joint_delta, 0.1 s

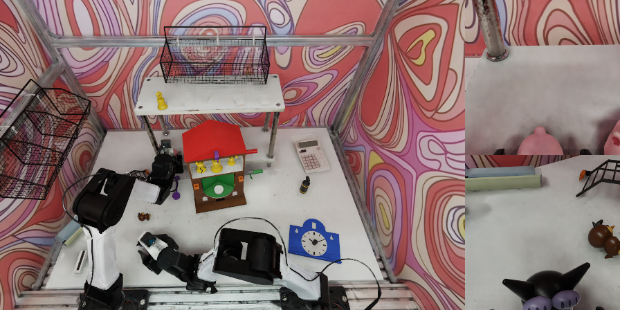R joints 81 130 61 50 21 8, 162 226 48, 52 80 -29, 84 -55 -2, 56. L joints -19 120 55 47 -17 -6, 521 181 86, 95 1 -30, 1 -100 1, 43. Camera -123 -58 873, 63 -1 -78, -2 -100 -1

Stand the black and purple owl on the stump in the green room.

R486539561473474488500 L488454448500489497501
